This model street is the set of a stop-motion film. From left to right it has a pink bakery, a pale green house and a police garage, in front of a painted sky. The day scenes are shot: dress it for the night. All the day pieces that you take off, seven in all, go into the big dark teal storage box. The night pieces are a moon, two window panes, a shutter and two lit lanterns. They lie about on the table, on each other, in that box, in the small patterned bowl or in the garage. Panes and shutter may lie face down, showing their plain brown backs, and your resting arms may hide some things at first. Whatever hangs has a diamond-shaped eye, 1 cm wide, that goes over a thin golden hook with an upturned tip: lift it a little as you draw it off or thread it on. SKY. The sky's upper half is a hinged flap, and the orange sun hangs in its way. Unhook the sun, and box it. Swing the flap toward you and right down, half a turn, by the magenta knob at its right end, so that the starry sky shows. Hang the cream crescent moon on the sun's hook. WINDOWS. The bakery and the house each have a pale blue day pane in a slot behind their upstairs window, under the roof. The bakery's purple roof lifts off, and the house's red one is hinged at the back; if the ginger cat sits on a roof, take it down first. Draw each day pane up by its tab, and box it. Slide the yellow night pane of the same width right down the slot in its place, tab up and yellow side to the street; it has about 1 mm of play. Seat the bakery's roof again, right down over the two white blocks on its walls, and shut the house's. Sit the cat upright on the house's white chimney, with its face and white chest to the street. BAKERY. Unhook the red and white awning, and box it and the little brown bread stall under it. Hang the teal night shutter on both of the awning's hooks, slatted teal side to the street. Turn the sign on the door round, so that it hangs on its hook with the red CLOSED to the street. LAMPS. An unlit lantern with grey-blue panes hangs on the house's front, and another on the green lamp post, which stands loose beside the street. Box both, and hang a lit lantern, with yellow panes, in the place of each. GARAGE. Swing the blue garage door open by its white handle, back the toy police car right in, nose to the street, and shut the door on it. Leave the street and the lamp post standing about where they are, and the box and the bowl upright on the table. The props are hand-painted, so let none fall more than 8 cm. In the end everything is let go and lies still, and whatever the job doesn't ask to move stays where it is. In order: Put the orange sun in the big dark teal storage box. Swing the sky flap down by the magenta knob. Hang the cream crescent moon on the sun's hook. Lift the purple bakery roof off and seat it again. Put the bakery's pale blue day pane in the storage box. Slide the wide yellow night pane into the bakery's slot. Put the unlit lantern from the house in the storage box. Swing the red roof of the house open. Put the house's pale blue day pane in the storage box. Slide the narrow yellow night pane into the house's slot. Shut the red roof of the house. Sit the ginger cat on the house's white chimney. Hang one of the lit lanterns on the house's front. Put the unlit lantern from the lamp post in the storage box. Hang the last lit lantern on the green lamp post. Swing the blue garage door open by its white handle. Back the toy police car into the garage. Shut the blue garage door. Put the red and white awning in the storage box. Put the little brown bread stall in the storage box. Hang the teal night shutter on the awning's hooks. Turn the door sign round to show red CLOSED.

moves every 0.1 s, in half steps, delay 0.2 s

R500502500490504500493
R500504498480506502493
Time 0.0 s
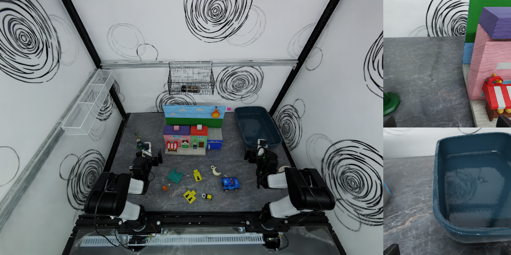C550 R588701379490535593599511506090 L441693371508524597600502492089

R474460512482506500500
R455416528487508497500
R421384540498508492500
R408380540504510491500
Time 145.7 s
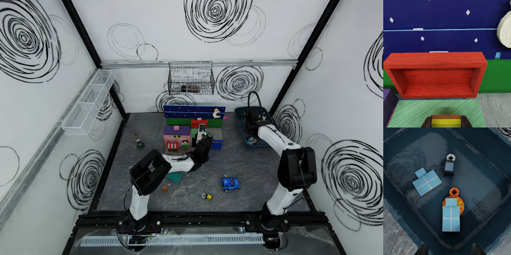C550 R593689397533578552580506441040 L511676391503518598600505496023

L500506498
L500504498
hold
hold
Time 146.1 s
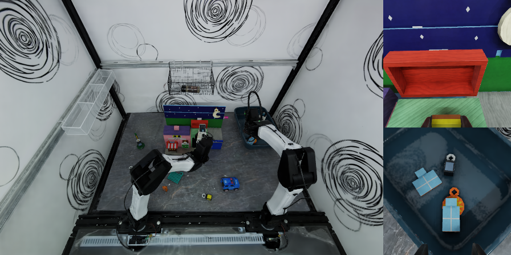C550 R593689397533578552580506441040 L511676391503518598600505496023

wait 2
L500502498500500500515
L500502498500500500515
L500502500500500500514
L502492502
L502486502505500495500
L502486502505500495500
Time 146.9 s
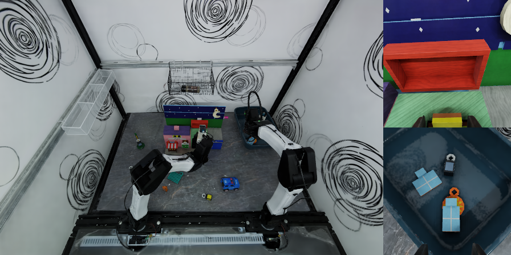C550 R593689397533578552580506441040 L511678390502521598600508496037

L498472482507498492500
L494456462508498490500
L495458446508498490500
L493454440506496490500
L493456457506496490500
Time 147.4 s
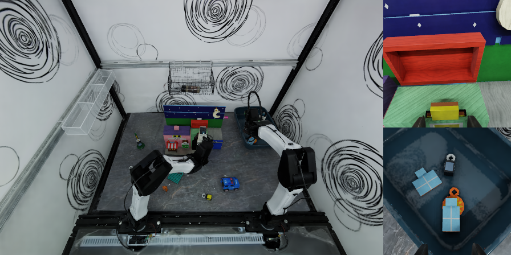C550 R593689397533578552580505441040 L511679386504521598599509494037

L492470471505496493500
L487476486503494495500
L487476495503494495500
L489470498505494493500
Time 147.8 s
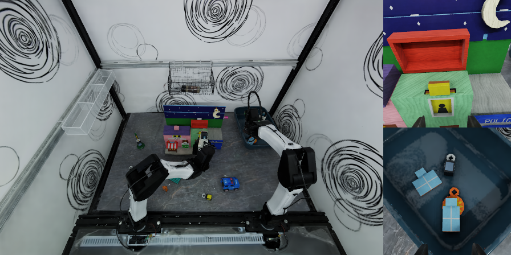C550 R593689397533578552580505441040 L512678380505521598599508493037

L489468498505496493500
L490468500505496493500
L492468500505496493500
L492470500505496495500
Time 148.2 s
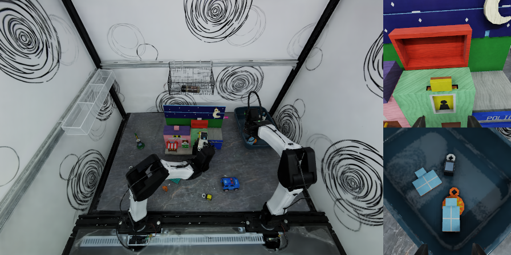C550 R593689397533578552580505441040 L512678380504521598600508494037

L494478499505498495500
L496490501
hold
hold
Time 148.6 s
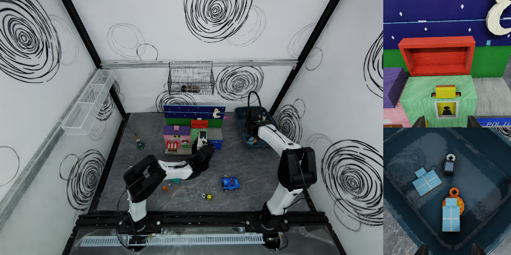C550 R593689397533578552580505441040 L511675379503519598600506495037

hold
hold
hold
hold
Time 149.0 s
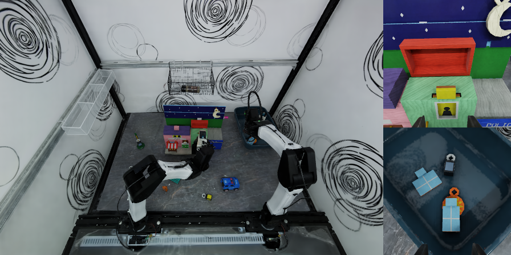C550 R593689397533578552580505441040 L511674379504518598600505496037

hold
hold
hold
L498490502490504508463
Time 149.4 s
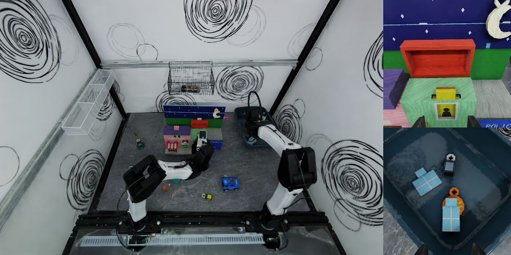C550 R593689397533578552580505441040 L511674379504518598600504496037

L495476505483508514463
L485444505471512518483
L473412508466514515500
L462398512460512513500
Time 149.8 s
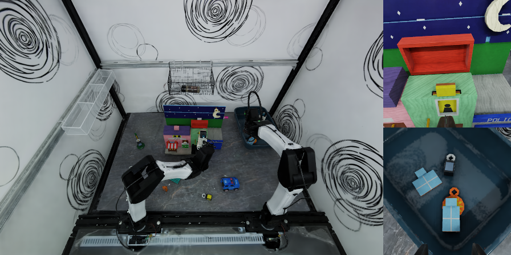C550 R593689397533578552580505441040 L510669380506525597599510492000

L457408511452512514500
L464452530444508514500
L466492544435504514500
L473534567436498508500
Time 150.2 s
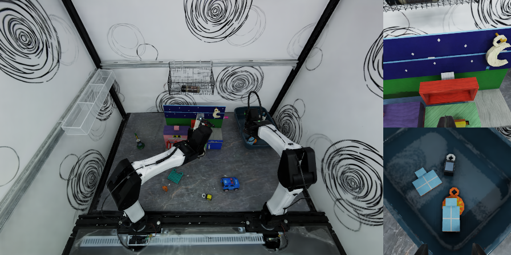C550 R593689397533578552580505441040 L505646387509537592599507488000

L483570581435492504500
L488576578449492499500
L491554573461492492500
L492548547476494493500
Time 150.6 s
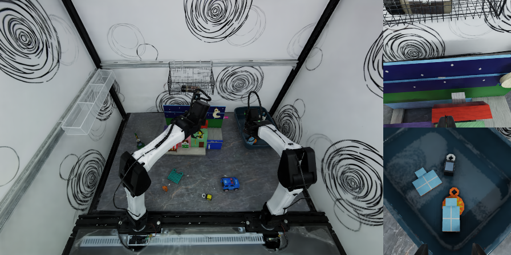C550 R593689397533579552580505441040 L502647403505556583600503491000

L495548532487496495500
L494562510486498501500
L496568501484498503500
L497552503488498503500
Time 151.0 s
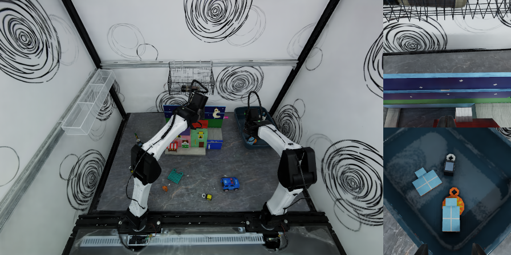C550 R593689397533579552580505441040 L501651408505560580600501493000

L497536505492498502500
L497526507494498499500
L497524507
L497524507
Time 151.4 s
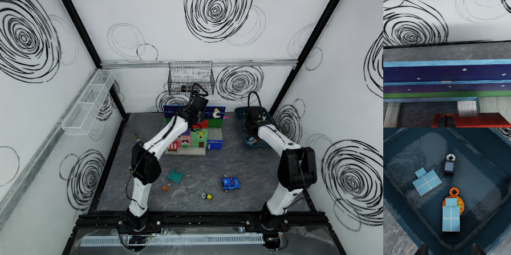C550 R593689397533579552580505441040 L501655407504563578600502493000

L497524507
L497522507
L499520504
L500514502
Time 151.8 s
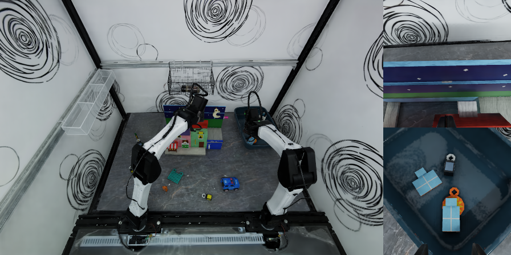C550 R593689397533579552580505441040 L500656408504563577600501494000

L500504500
hold
hold
L501510506502500500500
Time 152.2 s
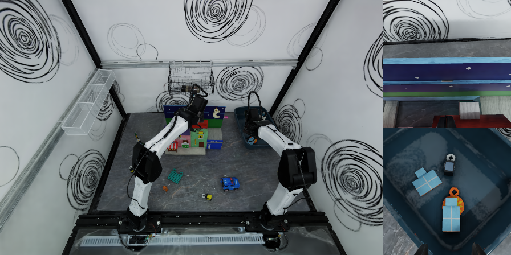C550 R593689397533579552580505441040 L501658408504564576600501494000

L501520514504500499500
L502532518
L502532520
L506514507509500496500
L509498494511500496500
L507488476511500496500
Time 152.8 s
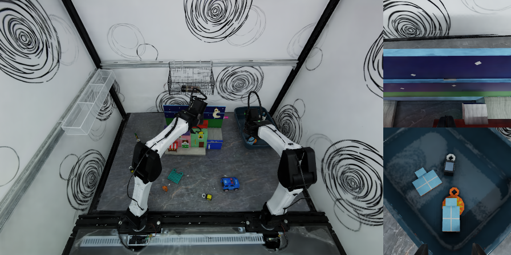C550 R593689397533579552580505441040 L500665410503565576600501495000

L503486456505502497500
L498492445
L499498439
L499506439
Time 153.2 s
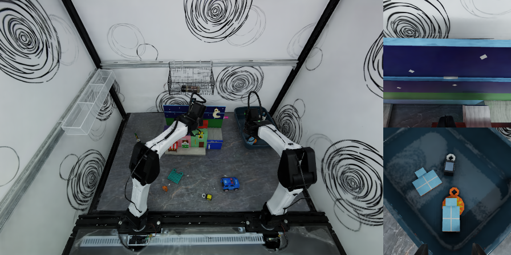C550 R593689397533579552580505441040 L500665407505561579600498495000

L502512440
L501522447
L502532453
L502538461
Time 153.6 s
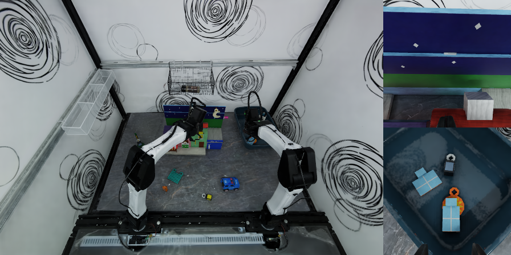C550 R593689397533579552580505441040 L500666401505560580600498495000

L501534467
L498528474
L499530478497500503500
L501524484
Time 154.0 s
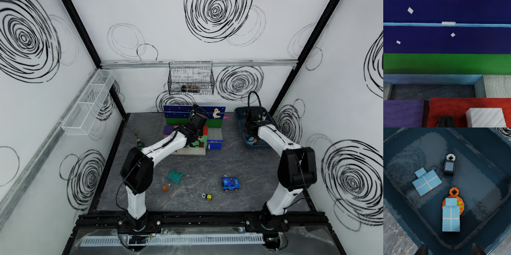C550 R593689397533579552580505441040 L500672396505561579600499495000

L501524484493502506500
L499526484493502506500
L499524484493502506500
L494500473490502508500
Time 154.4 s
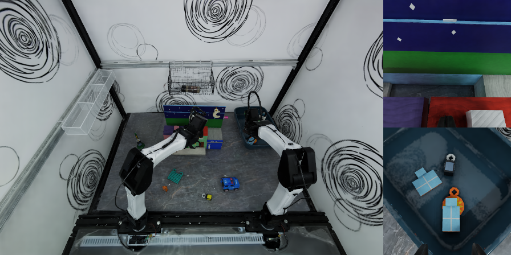C550 R593689397533579552580505441040 L500672396504559580600498496000

L492476461488502511500
L493468457484502512500
L497458456488504509500
L504452471497504503500
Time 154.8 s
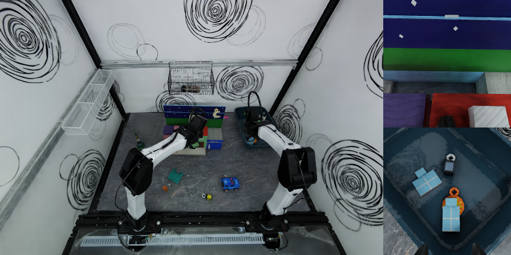C550 R593689397533579552580505441040 L499672394502563577600502496000

L506456480
L505458487503502497500
L508456490507502494500
L508458490507502494500
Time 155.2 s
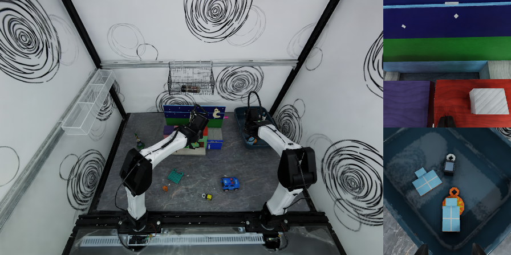C550 R593689397533579552580505441040 L499671392501567575600504495000

L508460490507502494500
L508460490507502494500
L508460490507502494500
L506460490507502494500
L501466496505502497500
L500478500
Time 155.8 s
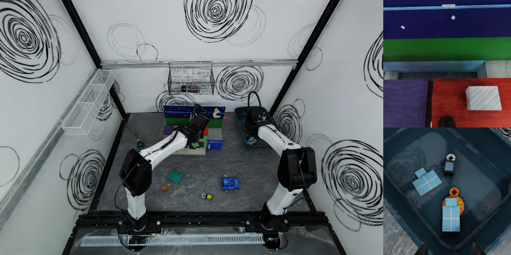C550 R593689397533579552580505441040 L500668390503565576600502494000

L498494500
L498508500
L498510500
L498508500
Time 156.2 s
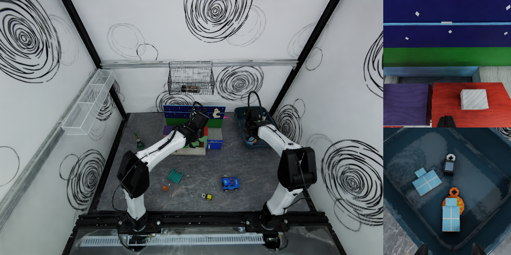C550 R593689397533579552580505441040 L500665390504564577600501494000

L498508500
L498508500
L498508502
L498508502
L500508500
L500506500
L500506500
L500506500
L500506500
L500506500
L500506500
L500506500
L484532473486508509540
L470558445473516518540
L448568401459530527540
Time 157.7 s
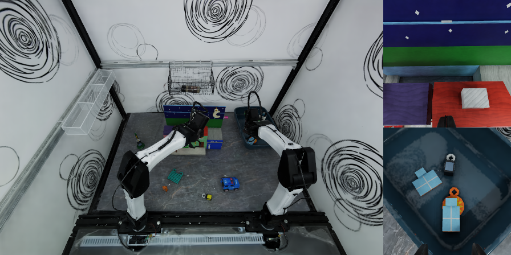C550 R593689397533579552580505441040 L500668389503567575600504492026

L433550369453538529516
L421528351450544525510
L413524345448546525500
L413538341444546524500
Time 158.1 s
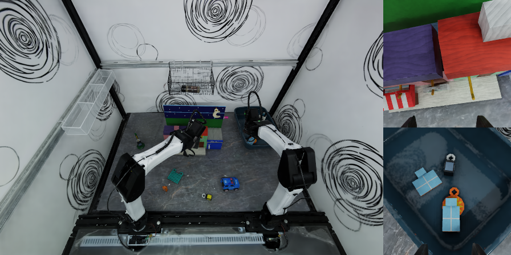C550 R593689397533579552580505441040 L491679371503583556595515473054

L412550337440544523500
L413552334439542519500
L413548334438540515500
L419542341440536509500
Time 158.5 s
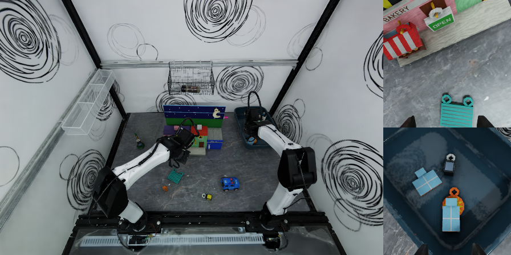C550 R593689397533579552580505441040 L478687348501595531585515450054

L423540349444532506500
L433542371451524502500
L446542393461518498500
L470544435475510497500
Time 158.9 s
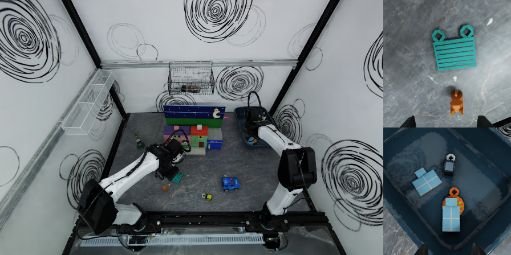C550 R593689397533579552580505441040 L467694329499600508577506437054

L487544468489506496500
L500528490497502495500
L506512499501500494500
L507498503501498494500
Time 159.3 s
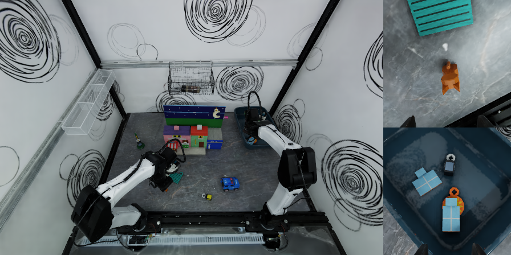C550 R593689397533579552580505441040 L462702321499600499574500433054

L504496499
L501496496
L501496494
L501496494
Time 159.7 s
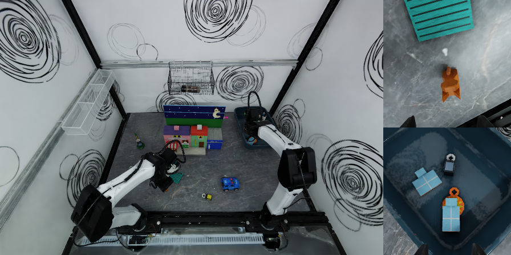C550 R593689397533579552580505441040 L463702322500600500574500433054

L501496494
L499496496
hold
hold
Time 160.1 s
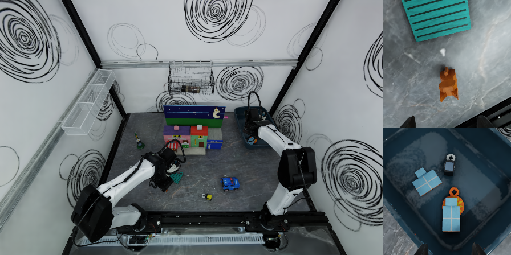C550 R593689397533579552580505441040 L463702322502600499575498433054

hold
hold
hold
hold
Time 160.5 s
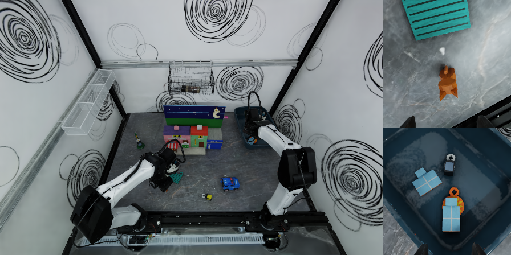C550 R593689397533579552580505441040 L463702322501600499575498434054

hold
L508512507503484497500
L515524513505470495500
L515538511503460495500
L512548510502458498500
L510550506500470498500
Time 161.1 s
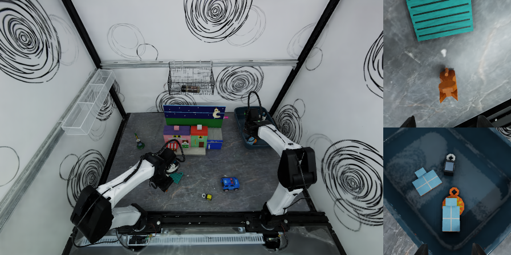C550 R593689397533579552580505441040 L464704323503600501582498443054

L507548505500482500500
L505544505500490500500
L505544503
L502540500
